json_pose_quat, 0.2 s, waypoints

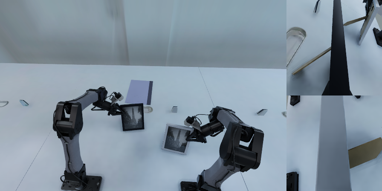R 230 -261 118, -13 74 -66, 91 -18 -38, 14. L 379 137 135, -8 -88 -46, -89 -15 43, 14. Camera -105 -30 828, 68 5 -73, 5 -100 -1
{"right": {"position": [0.230, -0.261, 0.118], "rotation": [0.373, -0.750, -0.520, -0.170], "gripper": 0.014}, "left": {"position": [0.379, 0.137, 0.135], "rotation": [0.458, 0.717, -0.465, 0.243], "gripper": 0.014}}

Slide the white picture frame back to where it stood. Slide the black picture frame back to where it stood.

{"right": {"position": [0.216, -0.258, 0.116], "rotation": [0.392, -0.749, -0.513, -0.147], "gripper": 0.000}, "left": {"position": [0.381, 0.135, 0.130], "rotation": [0.458, 0.716, -0.468, 0.243], "gripper": 0.000}}
